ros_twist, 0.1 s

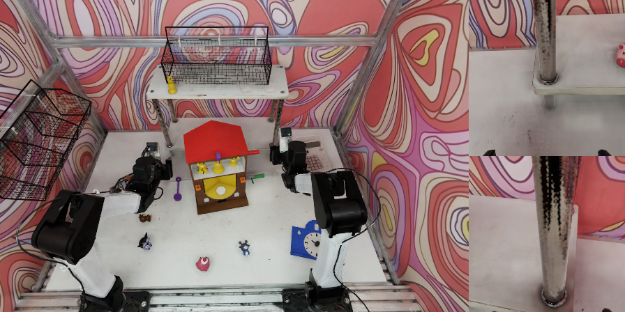R 534 -244 131, 94 16 -30, 17 -99 1, 58. L 466 220 126, 93 1 -37, 0 -100 -3, 59. Camera -123 -58 873, 63 -1 -78, -2 -100 -1

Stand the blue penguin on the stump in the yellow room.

right_twist: {linear: {x: 0.000, y: 0.000, z: 0.000}, angular: {x: 0.00, y: 0.00, z: 0.00}}
right_gripper: {position: 0.058}
left_twist: {linear: {x: 0.167, y: 0.056, z: -0.040}, angular: {x: -0.05, y: 0.02, z: -0.16}}
left_gripper: {position: 0.060}
